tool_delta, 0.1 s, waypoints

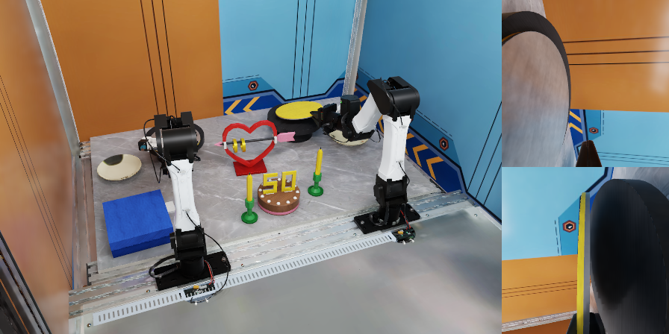R 232 795 1379, -59 20 78, 13 98 -16, 7. L -261 777 1218, -22 14 97, 2 -99 15, 0. Camera 920, 0 60 80, 100 0 0

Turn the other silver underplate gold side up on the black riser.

R502501503509501502493 L499481501498499493500
